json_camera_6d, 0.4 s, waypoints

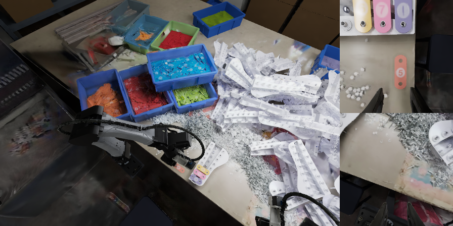R 328 384 559, 9 13 99, 96 23 -12, 29. L 36 234 757, 30 66 68, -59 69 -41, 39. Camera 823, 0 -50 -87
{"right": {"position": [0.328, 0.384, 0.559], "rotation": [0.245, -0.964, 0.103, 0.965, 0.232, -0.123], "gripper": 0.029}, "left": {"position": [0.036, 0.234, 0.757], "rotation": [0.749, 0.278, -0.601, -0.589, 0.694, -0.414], "gripper": 0.039}}

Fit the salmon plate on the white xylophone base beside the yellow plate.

{"right": {"position": [0.329, 0.385, 0.559], "rotation": [0.252, -0.963, 0.100, 0.962, 0.238, -0.133], "gripper": 0.028}, "left": {"position": [0.037, 0.268, 0.796], "rotation": [0.741, 0.284, -0.609, -0.599, 0.688, -0.409], "gripper": 0.038}}
